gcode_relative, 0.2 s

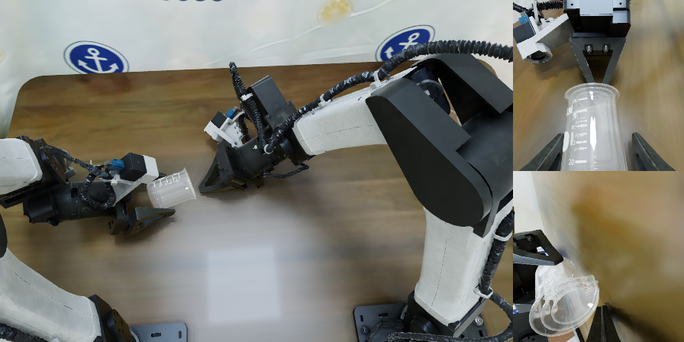R 255 96 12, -20 81 -55, 12 -54 -83, 0. L 238 167 30, 20 -86 -47, -97 -23 0, 63. Camera -5 45 608, 43 -6 -90, -8 -100 3

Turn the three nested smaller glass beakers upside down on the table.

T2 G91 G1 X0.0 Y0.0 Z0.0 A0.0 B0.0 C0.0 S61.2
